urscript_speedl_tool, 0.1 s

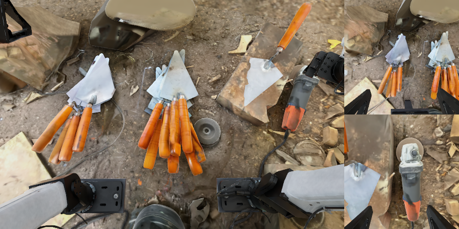R 425 498 263, 11 94 33, 89 5 -45, 79. L -277 244 211, 2 90 44, 100 -2 1, 95. Camera 667, 0 96 29, 100 0 0

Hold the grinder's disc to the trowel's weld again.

speedl(in_tool([-0.062, 0.048, 0.084, -0.02, 0.08, -0.04]), a=5) # right
rq_move(38) # right
speedl(in_tool([0.000, 0.000, 0.000, 0.00, 0.00, 0.00]), a=5) # left
rq_move(0) # left
